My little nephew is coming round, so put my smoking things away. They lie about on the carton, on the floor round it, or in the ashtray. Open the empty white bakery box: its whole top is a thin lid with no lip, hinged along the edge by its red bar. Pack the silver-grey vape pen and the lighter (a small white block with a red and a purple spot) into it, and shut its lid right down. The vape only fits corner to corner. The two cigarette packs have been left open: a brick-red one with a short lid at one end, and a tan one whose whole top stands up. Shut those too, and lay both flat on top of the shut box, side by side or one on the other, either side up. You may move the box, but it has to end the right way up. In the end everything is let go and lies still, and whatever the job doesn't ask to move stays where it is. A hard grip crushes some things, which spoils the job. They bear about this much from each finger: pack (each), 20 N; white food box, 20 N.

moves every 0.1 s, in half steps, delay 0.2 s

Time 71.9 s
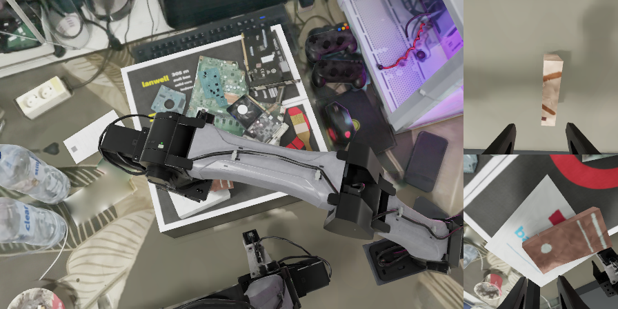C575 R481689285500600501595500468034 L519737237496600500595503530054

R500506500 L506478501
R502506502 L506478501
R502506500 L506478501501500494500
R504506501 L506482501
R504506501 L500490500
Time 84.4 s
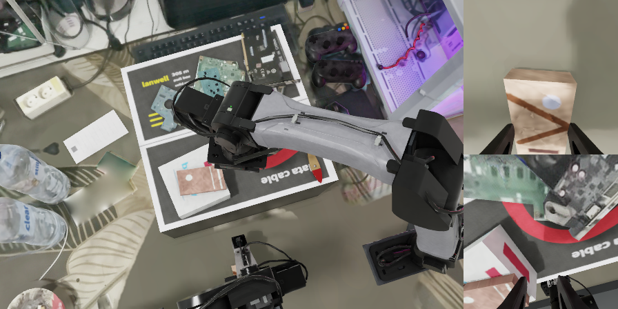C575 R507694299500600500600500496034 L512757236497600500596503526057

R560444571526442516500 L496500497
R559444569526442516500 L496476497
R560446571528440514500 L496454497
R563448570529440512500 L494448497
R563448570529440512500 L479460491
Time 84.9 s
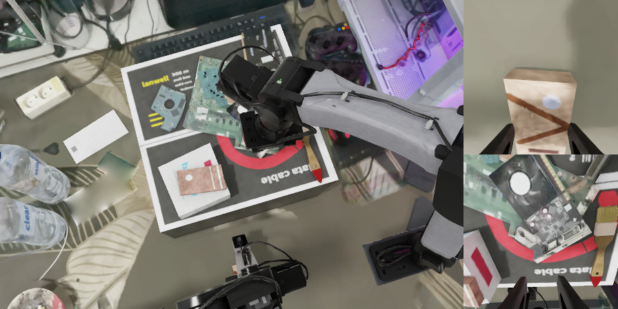C575 R519692308496600503597503523034 L513755236499600501596501526056

R563448568529440512500 L462488484494500511500
R563448568529440512500 L450506481494500515500
R500500500500500500500 L500500500500500500500
R500500500500500500500 L500500500500500500500
R491498495
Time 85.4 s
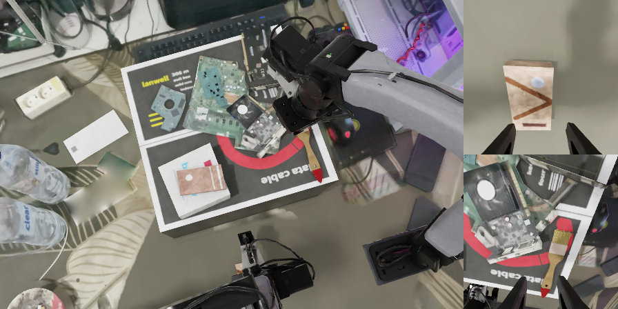C575 R534691319494600506587502548034 L517748238504600503596496526054

R505482511505500505500
R508472515507502507500
R506472513507500507500
R504472513509500507500
R504472513509500507500
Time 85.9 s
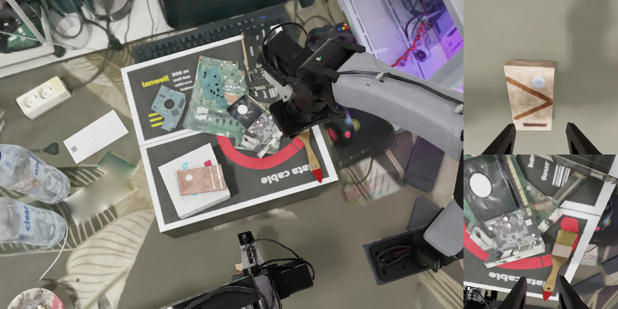C575 R532695316497600503588501548034 L517748238504600503596496526054

R503474510507500507500
R501474508507498507500
R499478504507498505500
R498488502
hold
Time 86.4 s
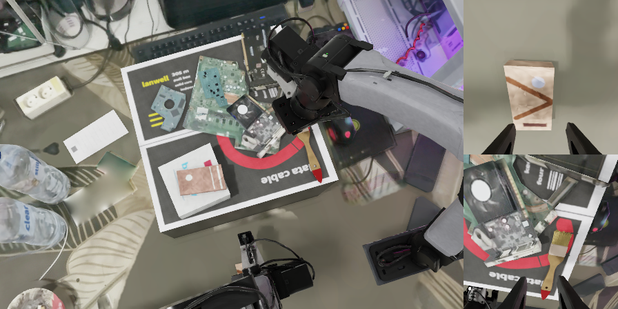C575 R532692317495600505588502547034 L517748238504600503596496526054

R498506498
R498506498
R498504498
hold
hold
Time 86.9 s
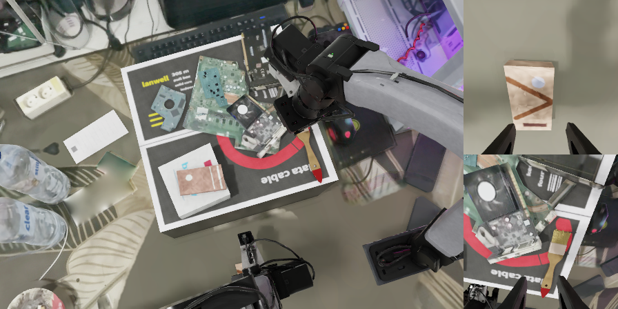C575 R533691317494600506588502548034 L517748238504600503596496526054

L496506499500500502514
L492514497499500504512
L490520497497500506520
L487526494497500508514
L483532492497498510519
L475538488494498511512
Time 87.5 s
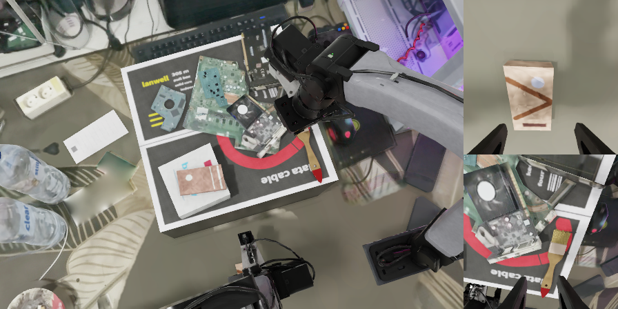C575 R533691317494600506588502548034 L517747238504600503596495526076

L471536488494498511506
L477530491497498510500
L481524491497498508500
L481524491497498508500
L481532491497498510500
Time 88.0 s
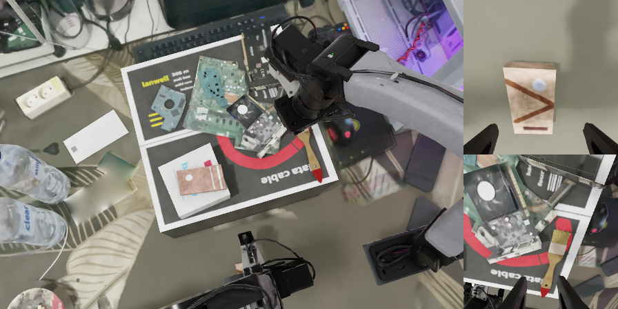C575 R533691317494600506588502548034 L517749238503600502596497526091

L481540491494498511500
L485544494494498511500
L489540494497498510500
L489538494497498510500
L485540494497498510500
L485540494497498510500
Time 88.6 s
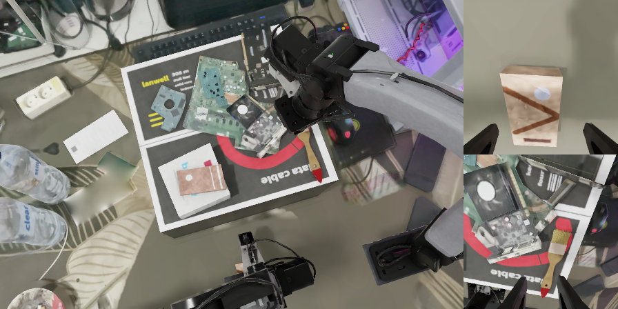C575 R533691317494600506588502548034 L516754237499600501596501526091

L485538494497498510500
L485528494497498508500
L485520494497498506500
L485516494497498506500
L485516494
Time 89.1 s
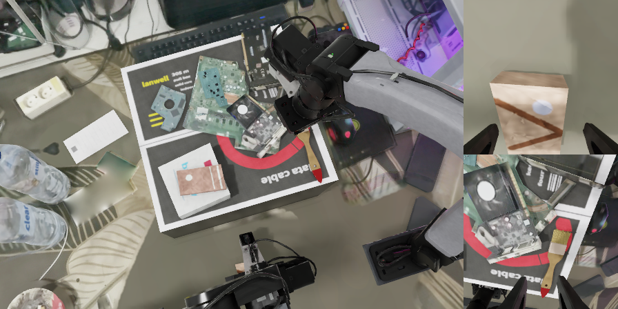C575 R533691317494600506588502548034 L516758237496600500596504526091

L485516494497498506500
L483516493497498506495
L485514494497498506495
L490508497498498502493
L496502497500500500493
L498500498500500500493
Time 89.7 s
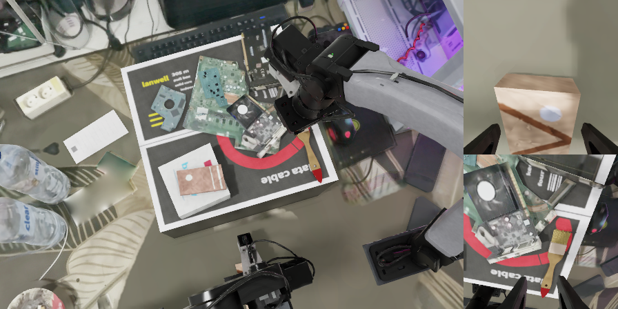C575 R533691317494600506588502548034 L514760237494600499596506526085

L500500498500500500493
L500500498500500500493
L500500498500500500493
L500500498500500500493
L500500498500500500493
